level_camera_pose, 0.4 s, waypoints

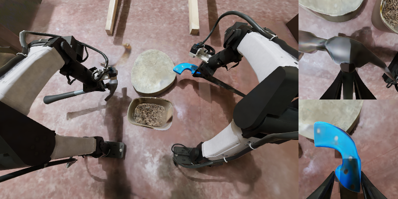R 233 487 315, -34 92 18, 59 6 81, 54. L -238 476 225, 21 98 0, 26 -6 -96, 22. Camera 599, -3 95 32, 100 3 0
R558622329466592518559506581054 L440619306521598500526494404022

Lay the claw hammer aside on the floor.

R581629324467590527568502574013 L422629319522597507533499406000
